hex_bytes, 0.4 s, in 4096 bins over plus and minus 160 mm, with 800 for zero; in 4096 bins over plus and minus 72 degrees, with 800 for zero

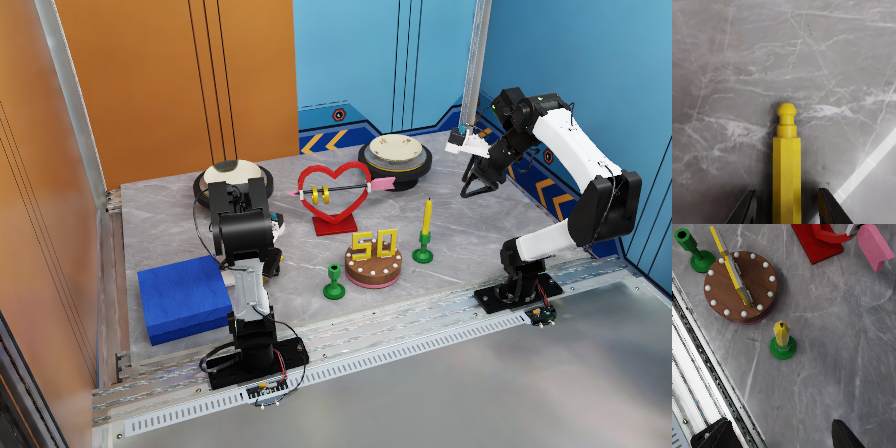R 291 698 1067, -57 81 13, 23 0 97, 60. L -160 906 1020, 22 86 45, 90 -1 -44, 39. Camera 920, 0 60 80, 100 0 0

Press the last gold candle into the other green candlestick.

8008008008008008005DC80080080080080080095D
